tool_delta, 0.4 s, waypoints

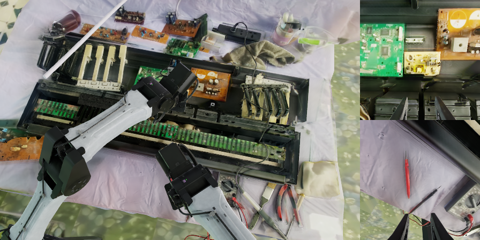R 18 733 109, -2 99 12, 93 -3 37, 31. L -24 743 406, 8 86 50, 98 2 -20, 38. Camera 828, 0 92 40, 100 0 0

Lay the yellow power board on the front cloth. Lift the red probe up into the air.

R513482525502501500499 L516500508501504499500
